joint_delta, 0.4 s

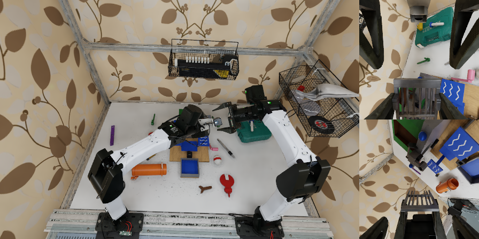R joints 11 98 101 -61 -46 80, 371 -115 285, 23 77 -59, -74 -26 -62, 86. L joints -47 98 86 -18 -3 45, 369 -62 265, 64 -58 -50, -73 -26 -63, 59. Camera -128 51 879, 64 1 -77, 3 -100 1

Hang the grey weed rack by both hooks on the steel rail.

R536498458581529547499 L500500500500500500460
